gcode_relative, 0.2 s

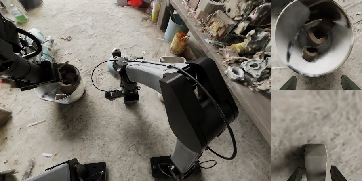R 308 -22 27, 2 1 -100, 99 13 2, 44. L 320 278 197, 36 10 -93, 27 -96 0, 70. Camera 60 -10 557, 48 -8 -87, -8 -100 4

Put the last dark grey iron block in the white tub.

T1 G91 G1 X-0.3 Y0.0 Z0.5 A0.0 B0.1 C-0.2 S0.0
T2 G91 G1 X0.0 Y0.0 Z0.0 A0.0 B0.0 C0.0 S70.3
